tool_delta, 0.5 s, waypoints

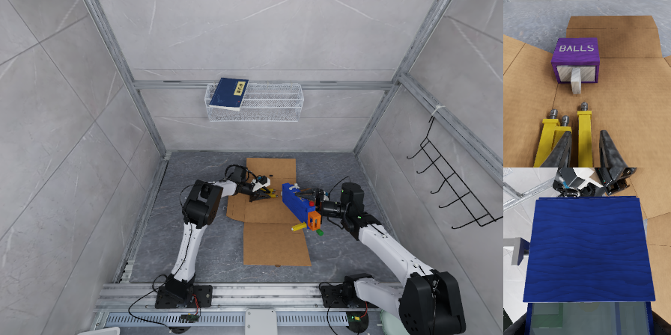R 179 674 380, -94 22 28, 7 89 -45, 84. L 88 861 542, 92 39 -3, -3 0 -100, 26. Camera 889, 1 77 64, 100 -1 0

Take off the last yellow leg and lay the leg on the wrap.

R500500500500500500486 L548550443508502515503
